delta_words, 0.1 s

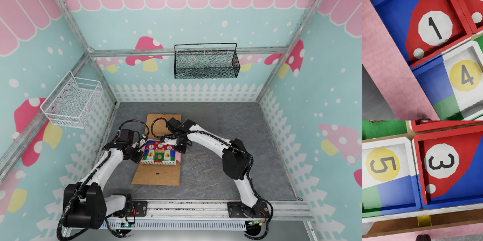R -20 800 382, -17 99 3, 18 0 98, 0. L -243 810 349, 16 95 28, 84 2 -54, 0. Camera 881, -1 80 59, 100 1 0

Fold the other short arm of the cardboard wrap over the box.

R left 13 down 9 away 2 tipleft 2 L left 1 down 18 near 17 tipnear 5
